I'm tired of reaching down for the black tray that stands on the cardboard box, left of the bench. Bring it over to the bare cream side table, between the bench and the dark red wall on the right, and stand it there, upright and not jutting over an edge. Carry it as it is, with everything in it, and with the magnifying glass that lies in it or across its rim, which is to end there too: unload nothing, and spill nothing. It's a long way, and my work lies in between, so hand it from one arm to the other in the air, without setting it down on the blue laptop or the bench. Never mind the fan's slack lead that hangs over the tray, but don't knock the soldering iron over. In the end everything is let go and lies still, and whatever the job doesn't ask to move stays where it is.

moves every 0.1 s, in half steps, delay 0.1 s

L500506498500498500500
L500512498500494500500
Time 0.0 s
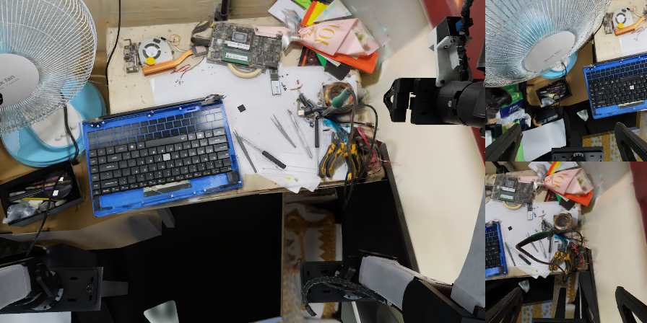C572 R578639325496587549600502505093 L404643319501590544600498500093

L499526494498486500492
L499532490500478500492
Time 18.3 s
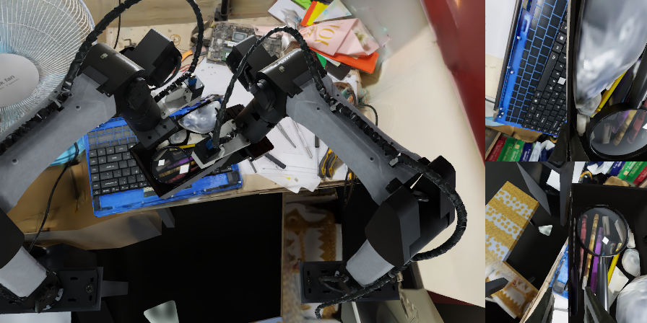C572 R499676306451581468440495580032 L472682322517599502559492419002

R487510511512506501500
R489508509510506501500
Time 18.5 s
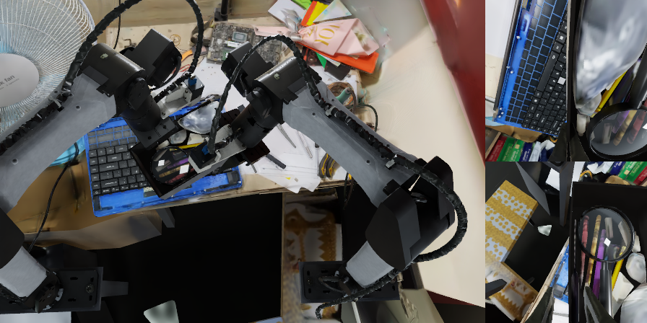C572 R497677305451581469440493580032 L472682322517599502559492419002

R494512503508504499500
R494510503508504499500
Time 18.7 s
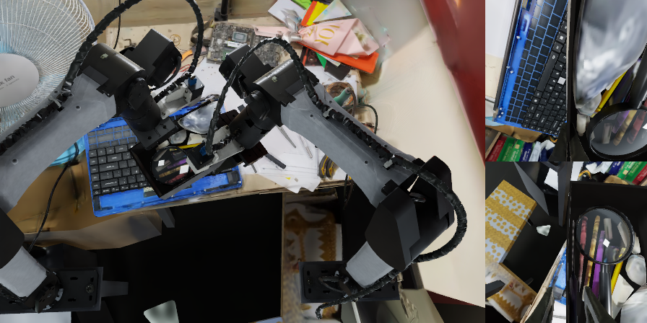C572 R497679305451581469440494580032 L472682322517599502559492419002

R493508505508504499500
R496508504508504499500
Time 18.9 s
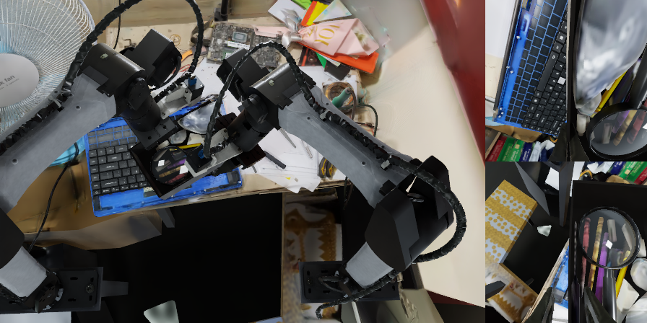C572 R496680304451581469440494580032 L472682322516599502559492419002

R496510502508502499500
R498508504506502499500
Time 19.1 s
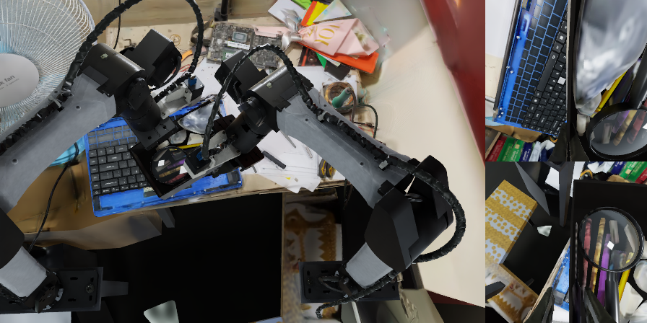C572 R496681303451581468439495579032 L472682322516599502559492419002

R499502508508504499481
R499498510508504499481
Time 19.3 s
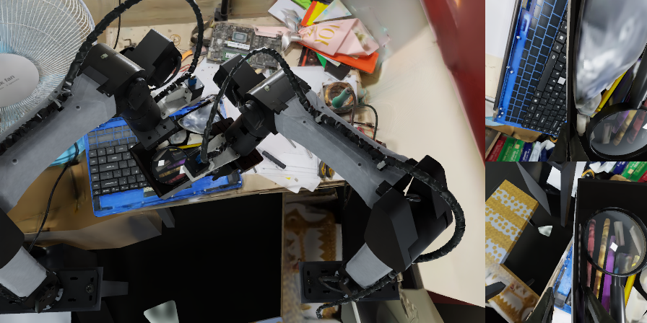C572 R496682303452581468439495579023 L472682322516599502559492419002

R501498510508504499490
R501498510508504499500
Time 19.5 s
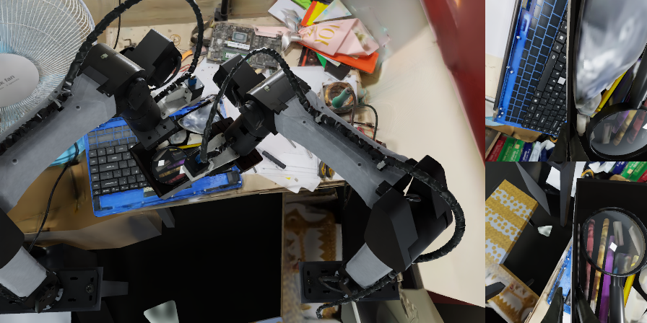C572 R496682303452581468439495579014 L472682322516599502559492419002

R501498510508504499500
R501496508506504499500
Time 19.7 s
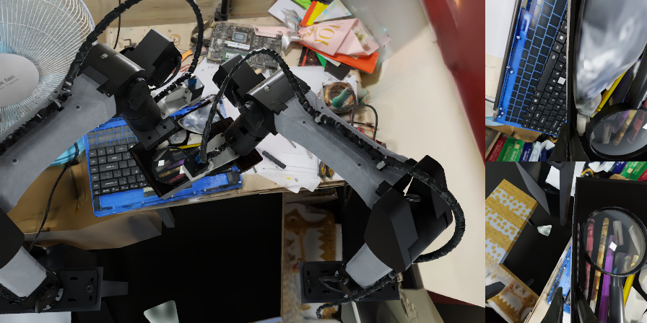C572 R496682303452582469440494580014 L472682322516599502559492419002

R501494506506502499487
R502496504504500500487
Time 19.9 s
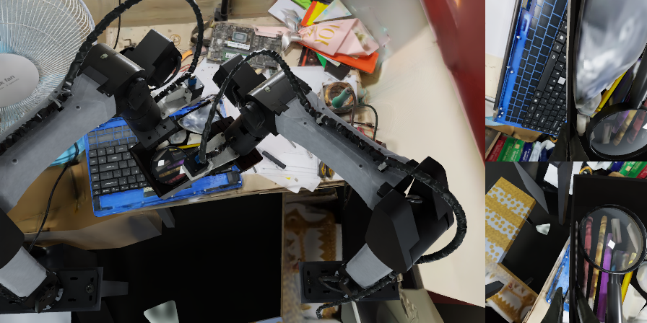C572 R496682304452583471440493580003 L472682322516599502559492419002

hold
hold
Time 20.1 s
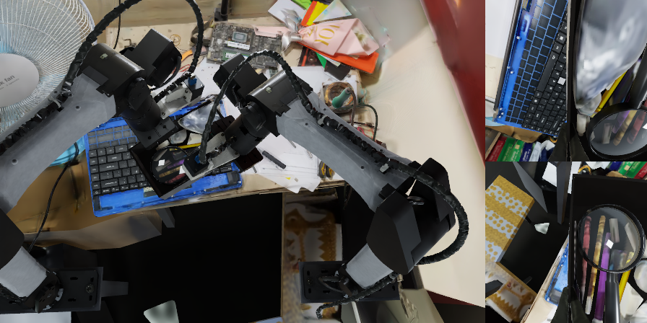C572 R496682304452583472440492580002 L472682322517599503559492419002

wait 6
L498498500500498502520
L498500500500500502520
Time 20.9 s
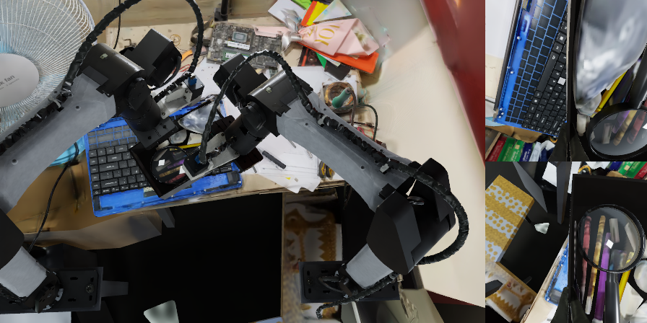C572 R496682304452583472440492580002 L472682322517599503559492419006

L498500500500500502515
R492492501 L498506500
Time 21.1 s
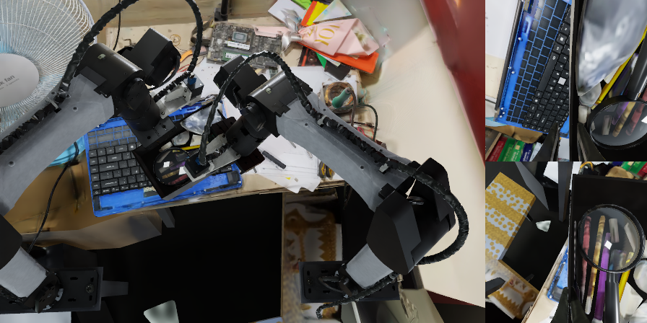C572 R498683303455584471440495580002 L472681322518598504559493419020

R488490503499500506499 L498508500
R488490503499500506499 L498508500
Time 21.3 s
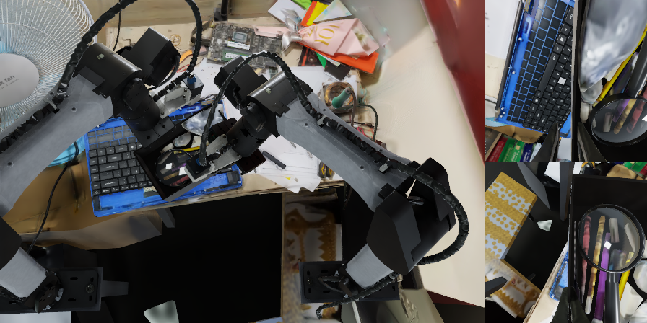C572 R498683303455584471440495580002 L472681322518598504559493419020

R488490503499500506499 L498500500
R488490503499500506499 L496490502
